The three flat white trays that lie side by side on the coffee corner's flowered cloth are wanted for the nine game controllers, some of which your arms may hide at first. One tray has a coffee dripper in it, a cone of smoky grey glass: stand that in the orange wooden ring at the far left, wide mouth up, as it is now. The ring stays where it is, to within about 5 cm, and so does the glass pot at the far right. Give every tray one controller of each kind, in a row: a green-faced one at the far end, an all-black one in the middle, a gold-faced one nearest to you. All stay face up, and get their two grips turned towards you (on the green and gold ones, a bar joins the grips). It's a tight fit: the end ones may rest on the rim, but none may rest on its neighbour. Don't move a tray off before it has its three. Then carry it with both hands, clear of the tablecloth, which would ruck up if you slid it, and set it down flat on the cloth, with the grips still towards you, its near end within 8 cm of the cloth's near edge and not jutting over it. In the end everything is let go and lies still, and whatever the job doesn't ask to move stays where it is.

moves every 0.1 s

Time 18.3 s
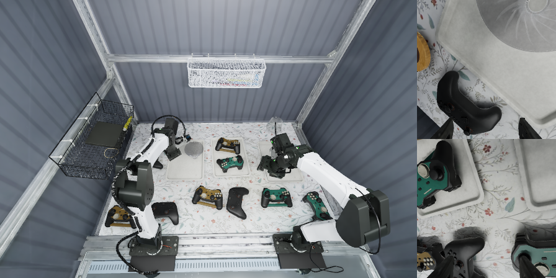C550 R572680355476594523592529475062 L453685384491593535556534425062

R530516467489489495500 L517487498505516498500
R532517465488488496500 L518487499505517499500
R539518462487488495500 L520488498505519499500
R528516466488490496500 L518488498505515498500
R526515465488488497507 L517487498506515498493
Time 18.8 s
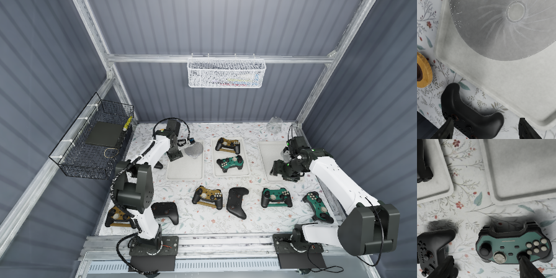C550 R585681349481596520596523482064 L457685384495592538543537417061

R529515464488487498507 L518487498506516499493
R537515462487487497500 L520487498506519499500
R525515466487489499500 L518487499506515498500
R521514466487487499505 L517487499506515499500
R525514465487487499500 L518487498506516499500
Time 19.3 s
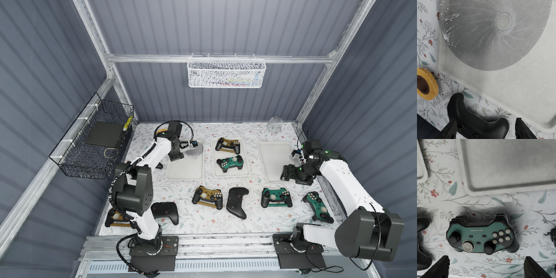C550 R598681344484597516598517490072 L460685383499591541529540413056

R533514462487487499500 L521487498507519499500
R522513466488489500500 L518487498506515498500
R521513466488487501500 L518486498507515499492
R523513465488486501500 L518486499507516499492
R532513463487487500500 L520487498508518500500
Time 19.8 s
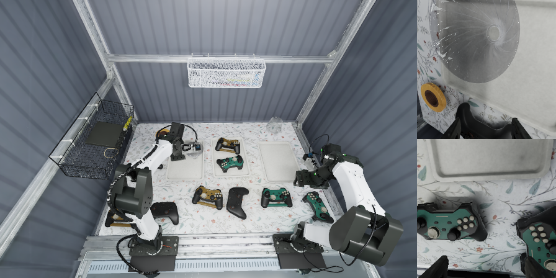C550 R613681338489598513599512497073 L464685383503590544514543411049

R519513469488489502500 L517487499507515499500
R518513471488487502507 L518487499507516499500
R522513473488487502507 L519486500508517499500
R531513471488488502500 L521487499509518499500
R521511476490489503500 L519487499508515499500
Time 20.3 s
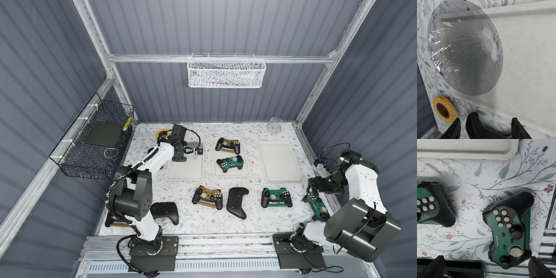C550 R626683331494599508600506505080 L468686382507588547499547412049

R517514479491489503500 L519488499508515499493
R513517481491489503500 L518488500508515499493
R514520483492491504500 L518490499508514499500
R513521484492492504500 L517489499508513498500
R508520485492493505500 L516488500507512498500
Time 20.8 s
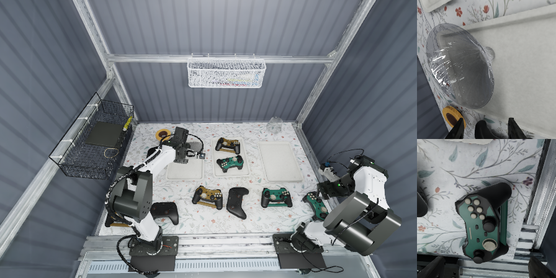C550 R636685328499600507599500513080 L471687382510587549486550415042

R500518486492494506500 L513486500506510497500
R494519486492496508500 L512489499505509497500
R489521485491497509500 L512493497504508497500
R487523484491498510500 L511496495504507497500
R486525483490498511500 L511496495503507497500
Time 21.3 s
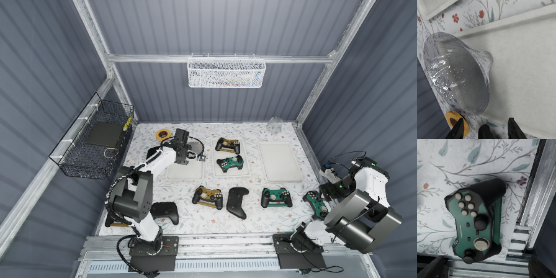C550 R638687328500600506599499517080 L472689381512586549481551416042

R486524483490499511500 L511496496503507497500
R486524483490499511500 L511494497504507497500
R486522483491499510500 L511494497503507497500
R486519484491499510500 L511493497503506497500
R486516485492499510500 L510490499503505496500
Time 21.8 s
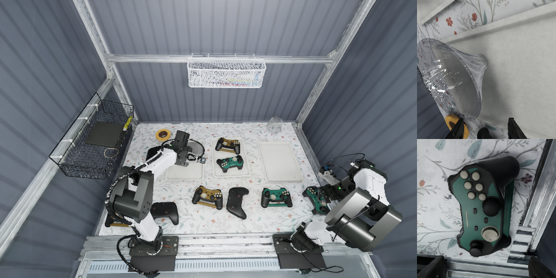C550 R638690327499600504598500517080 L472691381512586549478551417042

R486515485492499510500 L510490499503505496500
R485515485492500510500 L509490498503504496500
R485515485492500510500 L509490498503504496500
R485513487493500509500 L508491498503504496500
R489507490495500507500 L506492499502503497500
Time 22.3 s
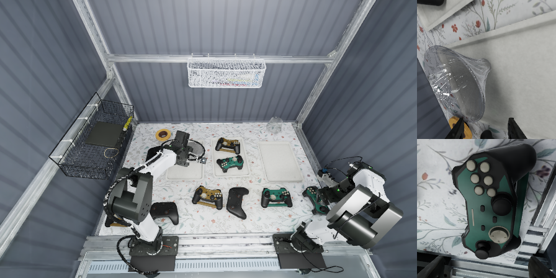C550 R636693324494600499598506517080 L474689380516585550477553418042

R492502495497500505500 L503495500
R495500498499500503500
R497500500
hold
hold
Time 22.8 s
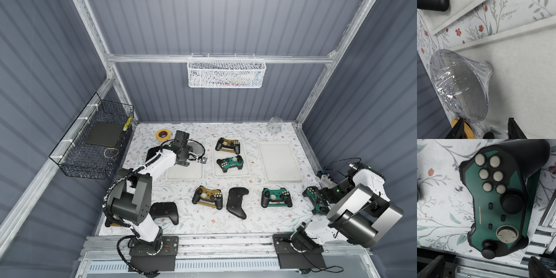C550 R635694323491600497598509517080 L475688380518584551477554419042

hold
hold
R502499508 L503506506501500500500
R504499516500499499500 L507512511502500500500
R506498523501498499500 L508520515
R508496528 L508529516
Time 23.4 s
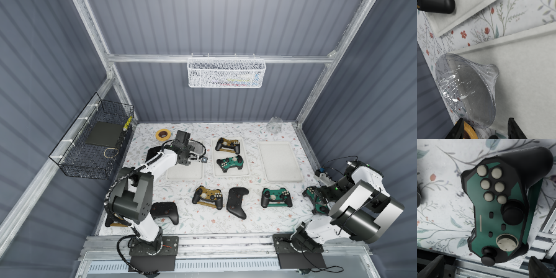C550 R635695326489599496597512519080 L477690383519583553476556420042

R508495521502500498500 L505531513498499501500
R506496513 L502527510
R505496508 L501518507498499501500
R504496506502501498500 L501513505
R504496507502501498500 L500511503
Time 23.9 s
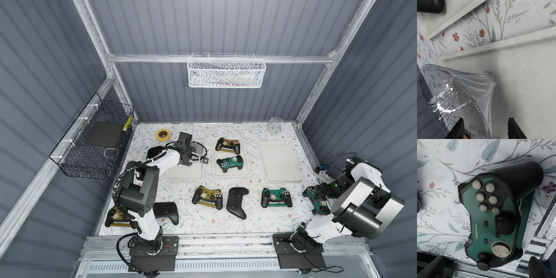C550 R635694329489599496597512520080 L477695385519584551476555420042

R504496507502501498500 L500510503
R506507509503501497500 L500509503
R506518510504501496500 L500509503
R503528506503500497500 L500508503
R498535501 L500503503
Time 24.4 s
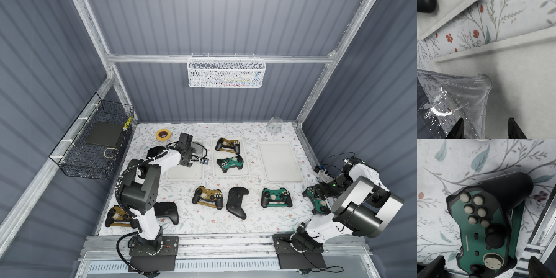C550 R637698331492600499598508519080 L477698385518585550476553419042

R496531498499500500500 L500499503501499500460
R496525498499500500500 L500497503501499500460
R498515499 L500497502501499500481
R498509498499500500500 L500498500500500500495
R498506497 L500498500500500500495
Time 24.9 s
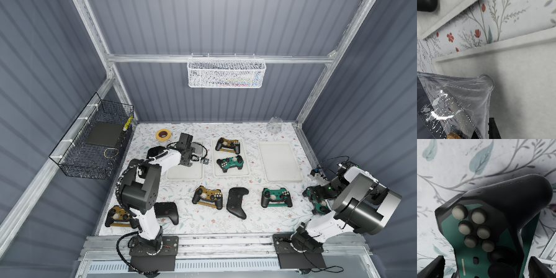C550 R636704331491600499598509519080 L478698386518584551476553419006

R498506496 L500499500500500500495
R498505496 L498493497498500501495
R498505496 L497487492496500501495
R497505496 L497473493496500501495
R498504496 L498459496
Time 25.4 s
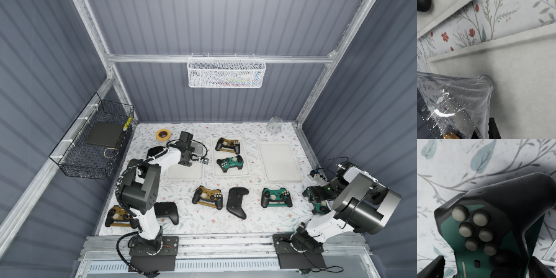C550 R635705331491600498598509519080 L477696384516588546475548416006

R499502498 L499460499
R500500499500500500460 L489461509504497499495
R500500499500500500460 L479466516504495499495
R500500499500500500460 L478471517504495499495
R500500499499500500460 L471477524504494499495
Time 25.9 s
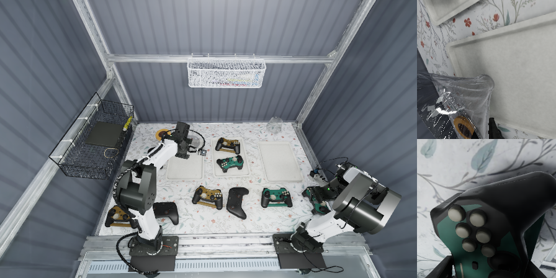C550 R635706330491600498598509519064 L473685389514587548480550416006

R500500499499500500460 L470488525503494499495
L472496523501495500495
R497491496498500501490 L471498524501495500495
R494481494497501502490 L470497525501495500495
R493478494496501503490 L473493524502496499495
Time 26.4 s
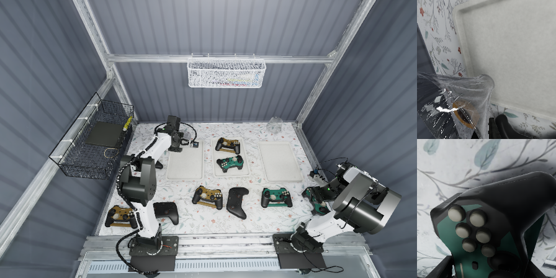C550 R634705329489599495598512519064 L461685398508587549489550414006

R494467506498506501490 L471493525502496499495
R496459519501511498490 L471493524502496499495
R498458525503513496490 L474494523502496499495
R496465531505517496490 L472496524501495499495
R494473534505521497490 L469495525501495499495
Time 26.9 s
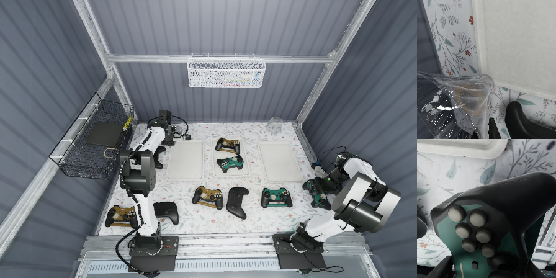C550 R633695336491599496599510508064 L449685408503587550497550413006

R494479532505520497490 L473495523501496499495
R494484535505522498490 L470495523501495499495
R493489537504524499490 L469495523501495499495
R494492535504522500490 L474496521502495499495
R494491537505523500490 L472496522502495499495
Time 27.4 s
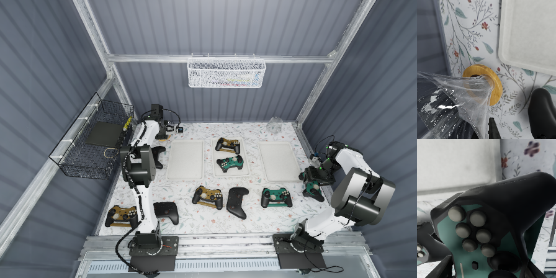C550 R628693347492600497599507485064 L437685418499586550505550414006

R495490539506524499490 L470496524503494499495
R495489538506522499490 L472495526504494500495
R493489544507524499490 L477501519504495500495
R492489547507527500490 L484507512503497500495
R490489552507530500490 L491505507
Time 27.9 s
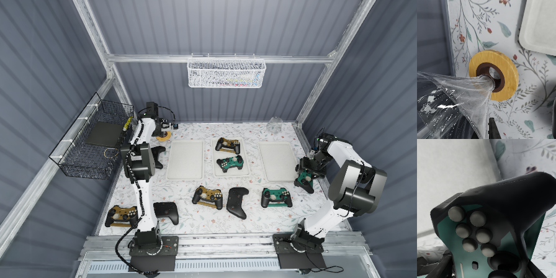C550 R625693358493600499592506460064 L430687425496586551510551414006

R489489554507531500490 L494501506503499500495
R489489554507532500490 L494496506504499500495
R489489553507532501490 L495494506504499500495
R490488552507533501490 L495494506504499500495
R489488551507533501490 L494494506504499500495
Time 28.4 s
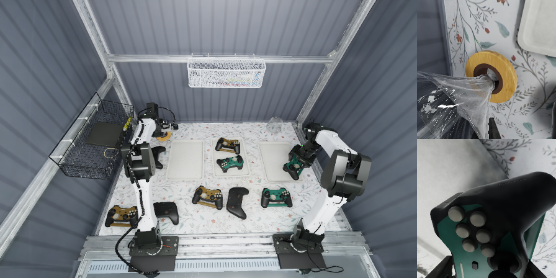C550 R619693376494600504572507431064 L430689425496586550510550414006

R488487550506533501490 L495494506504499500495
R487488549506532502490 L495494505504500500495
R488488548505532502490 L496495504
R490488546505532502490 L499497502
R490489546505532502490 L501498500
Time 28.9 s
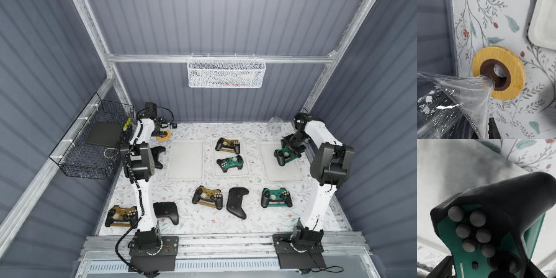C550 R613693393494599509543510410064 L428687426495584553511554416006

R490489544505531501490 L503499499
R493489531504524501490 L503500498
R495491527504521501490 L503500498
R497492524504518500490 L503500498
R498492528505517500490 L502499498
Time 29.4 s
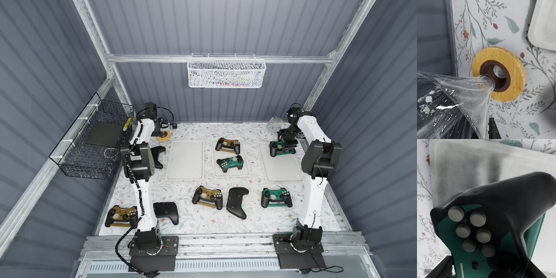C550 R609694404496599511518512402064 L428688426496585553511553416006

R497493527506514500490 L502498499
R497492521505511500490 L501497499
R499492516505508499490 L501496500
R501493514505507499490 L500496500
R501495514505506499490 L500496500
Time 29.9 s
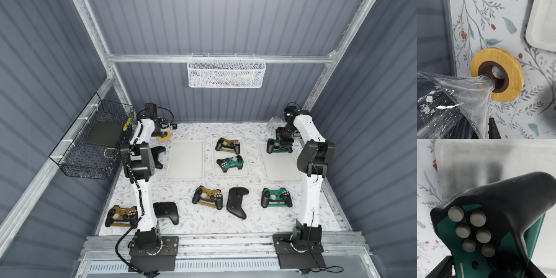C550 R607696408496599512506512401064 L428688426496585553511553416006

R501496515506505498490 L500496500
R500496517506504498490 L500496500
R500495518507504498490 L500496500
R501493517507503498490 L500496500
R502491516507502498490 L500496500
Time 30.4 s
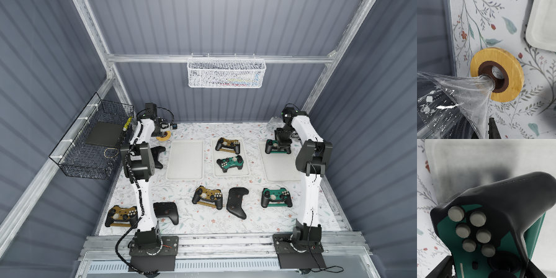C550 R606699409496599511502511401064 L428688426496585553511553416006

R503488515507501498490 L500497500
R503488515507501498490 L500497500
R503488515507501498490 L500497500
R503488514507501498490 L500497500
R503489512506500499490 L500497500
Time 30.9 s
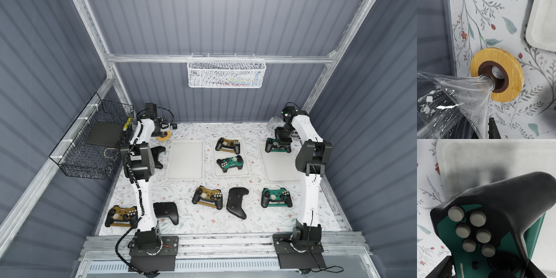C550 R607697411497599514501514401064 L428688426496585553511553416006

R502493508505500499490 L500497500
R501495505 L500497500
R501497502 L499498500
R500498499
R500498498
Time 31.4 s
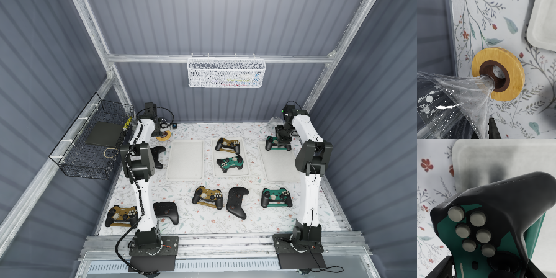C550 R607697413498598518501518402064 L428688426496585553511553416006

R500498497
R500497497
R500496498
R500495499
R500494500
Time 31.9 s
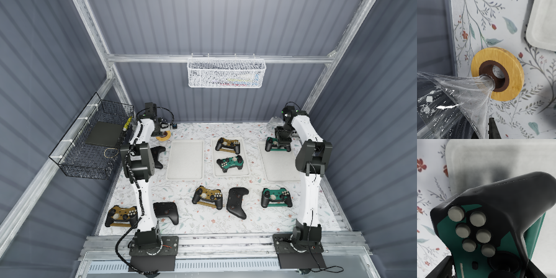C550 R607698413498599516501516401064 L428688426496585553511553416006

R500493500
R500492501
R500493501
R500496501
R500498500
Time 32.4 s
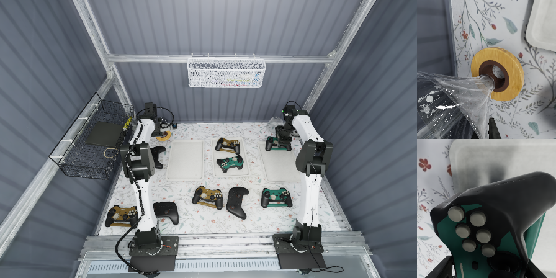C550 R607696413498598517501517402064 L428688426496585553511553416006

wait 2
R499507501 L501505503502500500495
R499513502502499500490 L501511505503500501495
R499519501501499500490 L501520504
R499522501500500500490 L500530501
R499517505 L499530499499499500495
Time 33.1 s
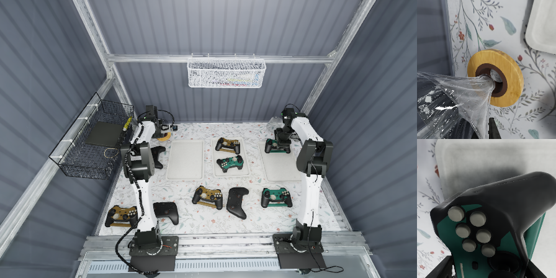C550 R607701412498599517501517401064 L428692426496584554511554417006

R500516506500500500490 L499526499
R499514504 L499518501
R499513503 L499518499499499500495
R499513503 L499516498
R499513504 L499514499
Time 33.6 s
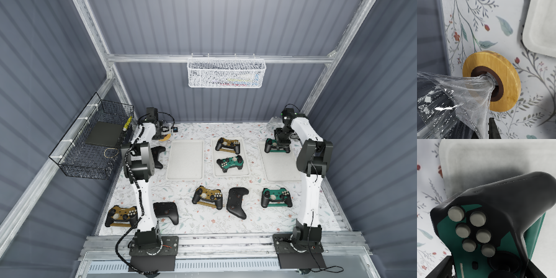C550 R607701412498598518501518402064 L428694426496584555511555417006

R499513504 L499514499
R499513503 L499514499
R499515501 L499514498
R499516501 L500514498
R499516501497499500514 L500512498498499500531
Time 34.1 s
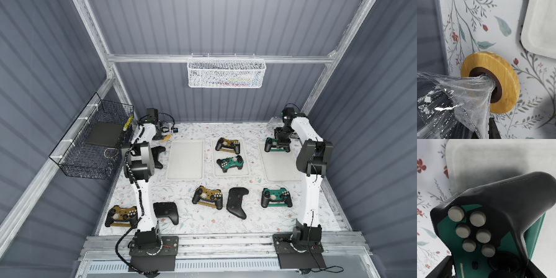C550 R607701414498598519501519402065 L428695426496583555511555417010

R499515499497499500513 L499509499498499500531
R499510498498500501513 L499509498498500500522
R500506498 L500511495496500500500
R500496493497500501500 L501506489495500500500
R500488487495500501500 L501500484494500500500
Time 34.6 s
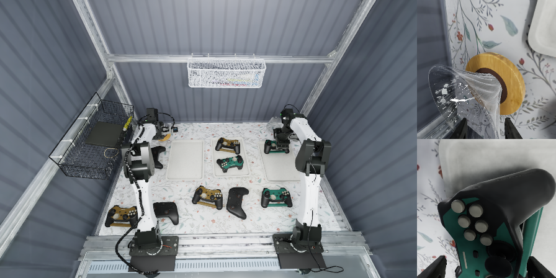C550 R607702413498598517502518402077 L428695427495583556511556418036

R498472485497499500500 L502488479494500499500
R496458485499498500500 L503474476495500499500
R486460477501492500500 L503463476
R476459471504486499500 L503456478
R477465474505487499500 L502464483
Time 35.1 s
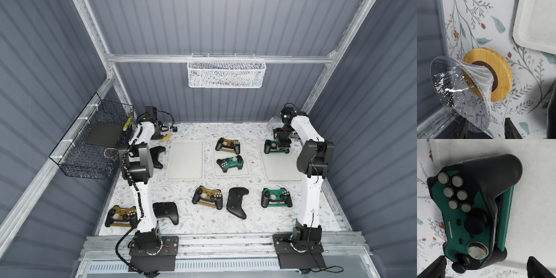C550 R603695406497599513509514401077 L428689422495584553511553416036

R475473475505486500500 L511479482498500499500
R476483477505485500500 L520492482496500497500
R476492470502485500500 L525496481495501497500
R475490470502485501500 L534494479494501496509
R474487473504485501500 L538491477494500495509
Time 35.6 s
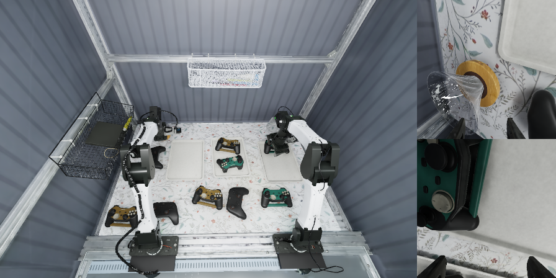C550 R593694395496599512527512405077 L436689418498587549512549414042

R474486472504485501500 L542490474494499494505
R480487478504488501500 L533489477495499495500
R480488477503488502506 L532491477494499495506
R479490475503487502506 L533493477494499494506
R476492469502486502500 L538495474492499494500
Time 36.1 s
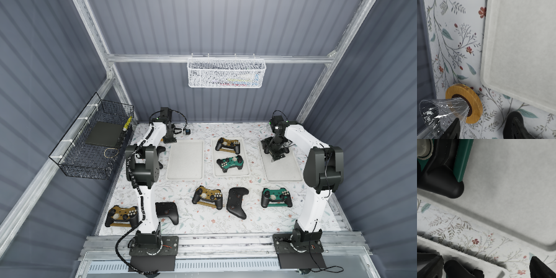C550 R585693385494599511542512410082 L450689412503590544515543411050

R479490475502488502500 L532493477494499495500
R479490476503488502500 L534492477494499494506
R480491475503488502500 L535492476494499494506
R477494468502486502500 L539493473493499493500
R480492475502489502500 L532492476494500494500
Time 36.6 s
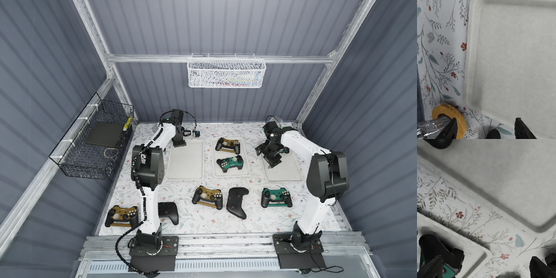C550 R576693375493599509557512419082 L465691407508592538517537408055

R480492475502489503500 L534493475493500493505
R480493474502488503500 L535493475493499493505
R477495467501486503500 L540493474492499492500
R481494473501489503500 L533493477493500493500
R480494474502489503500 L535493476493500493506
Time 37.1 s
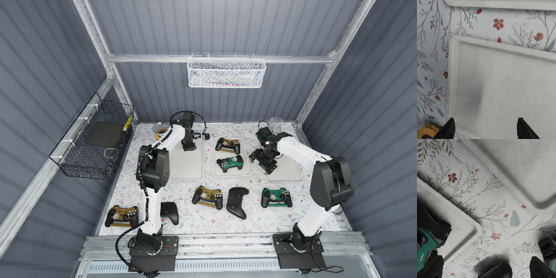C550 R568692366490599508569513429082 L479692401514594532519530406061

R480495473502489503500 L536493477492499493506
R478496467501487502500 L540494476492499492500
R481495473501489502500 L533493480493500493500
R482495474502489503506 L535494481493500493506
R482497473501489503506 L536494481492500493506
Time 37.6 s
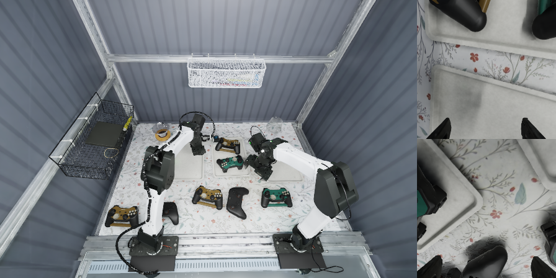C550 R560692357489599507579513440086 L492691395520594527521523405069

R479497467501487503500 L542497480492500493500
R482496474501489503500 L535500482492500494500
R482496473501489503500 L536506479490500495506
R481497472501489503500 L535507479489500495506
R479498468501488503500 L540506479489500494500
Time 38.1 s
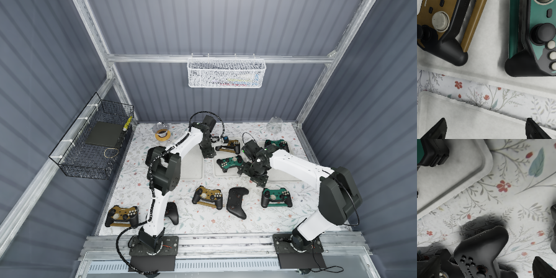C550 R551692347487599506587514453088 L506691390526594522522516404076

R483498473501490503500 L532504481490500495500
R484497474501490503500 L534504479490500494506
R484497475501491504500 L533503480490500495506
R484497474501491503500 L533504481490500495500
R485498475501491503500 L531504482491500495500
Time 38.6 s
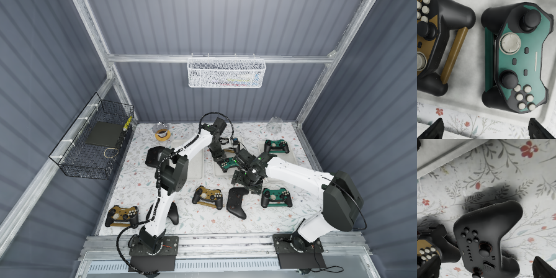C550 R543692338485599505593516468088 L520692385532593516523509403081

R490498482500494503500 L522504483491500496500
R494498485500496503500 L517503486492500497500
R496498487500497503500 L515501489493500498500
R496498486500497503500 L514502489494501498500
R497497487500497502500 L513502488494502498500
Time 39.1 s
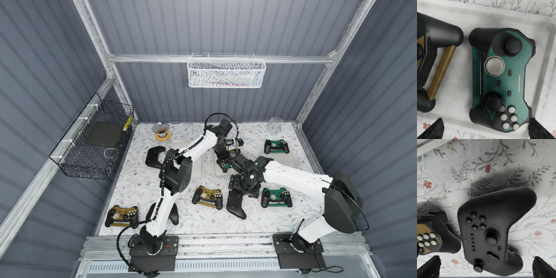C550 R540693334484599504595516475088 L526692382535593513525505403081

R497497488500498502500 L512503488494502498500
R498497489500498502500 L511503490494501498500
R498497489 L511503490495501499500
R499497490500499502500 L510502490495502499500
R501497492 L508501491495502499500
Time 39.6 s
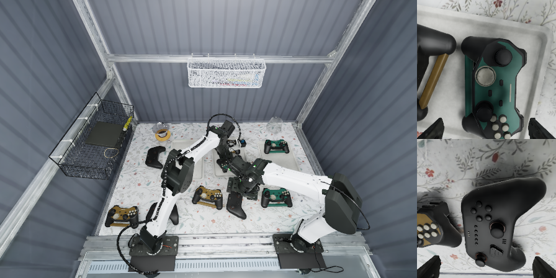C550 R538693331484599503596516478088 L530693381536592512525503403081

R503497495 L505501492495502499500
R504497496 L502502493496502500500
R504498496 L501502493496502500500
R503498496 L501502493496502500500
R503498496 L501502493496502500500
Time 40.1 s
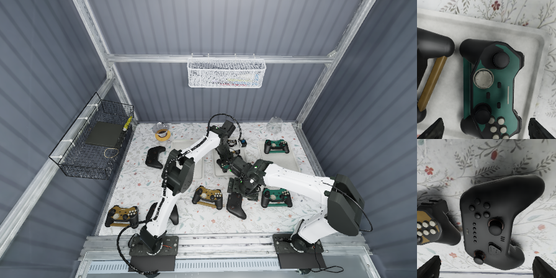C550 R538692330483599504596517478088 L530692381537592511524501403081

R501499498 L501502494496501500500
L501501495
L501501497
L501500498
hold
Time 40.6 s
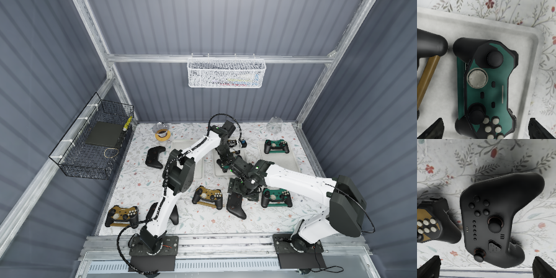C550 R538692330482598504596518478088 L530693379537593507524498403081

hold
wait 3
R496508502501500501500
R491516504502500503500
R490525505
R489530505
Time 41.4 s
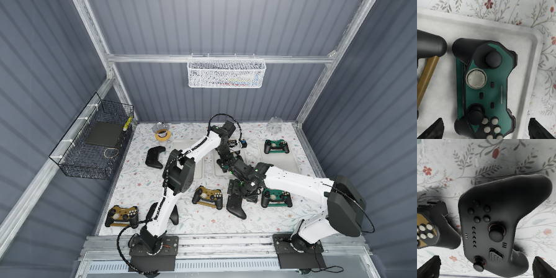C550 R538696330480598505595520478088 L530693379537593507524498403081

R490531504500500500500
R491531503
R493525502
R495521501499500499500
R496513500
